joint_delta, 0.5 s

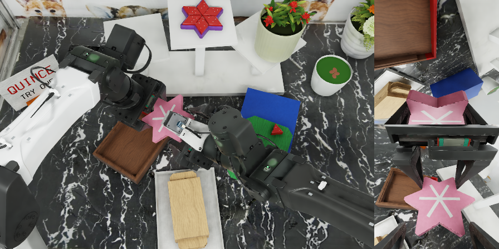R joints 47 85 52 1 1 -24, 301 23 168, 58 62 -53, 81 -47 35, 83. L joints -25 105 92 -60 18 -84, 353 92 152, 14 -39 -91, 82 -47 33, 65. Camera -17 6 836, 44 1 -90, 2 -100 -1

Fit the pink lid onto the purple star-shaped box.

R499532509528503505502 L500500500500500500487
